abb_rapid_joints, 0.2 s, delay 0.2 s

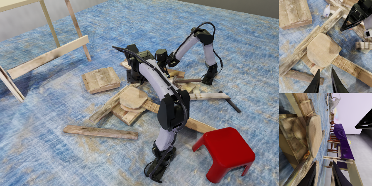R joints 44 117 65 38 -38 -97, 319 46 156, 13 98 -17, 4 17 98, 31. L joints -30 85 93 -70 11 18, 285 206 265, 32 -38 -87, -76 -65 1, 21. Camera -99 756 844, 39 -59 -70, -83 -55 0
T_ROB_R: MoveAbsJ [43.6,116.5,64.7,38.3,-37.5,-97.0], vmax, fine, tool0;
T_ROB_R: g_MoveTo 30.8;
T_ROB_L: MoveAbsJ [-29.5,85.1,93.3,-70.4,10.7,17.5], vmax, fine, tool0;
T_ROB_L: g_MoveTo 20.9;

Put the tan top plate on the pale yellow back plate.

Stop;
